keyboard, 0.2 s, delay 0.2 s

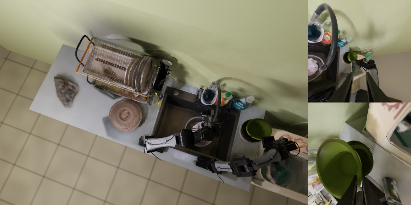R 755 1337 47, 12 90 42, 26 38 -89, 11. L 360 1037 117, 84 35 41, 47 -85 -24, 31. Camera 1535, 0 97 22, 100 0 0

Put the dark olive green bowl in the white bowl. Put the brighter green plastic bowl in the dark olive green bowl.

R> a1 f20 s3 x11
